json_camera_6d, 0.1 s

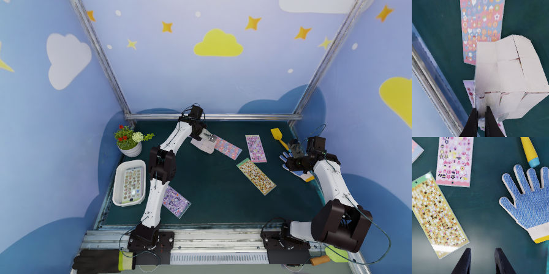R 424 139 847, -5 23 97, 100 -7 6, 28. L -16 -14 1013, 31 24 92, -50 87 -6, 9. Camera 893, 1 -64 -77
{"right": {"position": [0.424, 0.139, 0.847], "rotation": [-0.081, -0.972, 0.222, 0.996, -0.069, 0.065], "gripper": 0.028}, "left": {"position": [-0.016, -0.014, 1.013], "rotation": [0.810, 0.437, -0.392, -0.496, 0.866, -0.060], "gripper": 0.009}}

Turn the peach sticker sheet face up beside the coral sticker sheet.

{"right": {"position": [0.424, 0.139, 0.847], "rotation": [-0.080, -0.972, 0.221, 0.996, -0.067, 0.065], "gripper": 0.028}, "left": {"position": [-0.008, -0.037, 1.034], "rotation": [0.747, 0.516, -0.420, -0.515, 0.848, 0.126], "gripper": 0.002}}
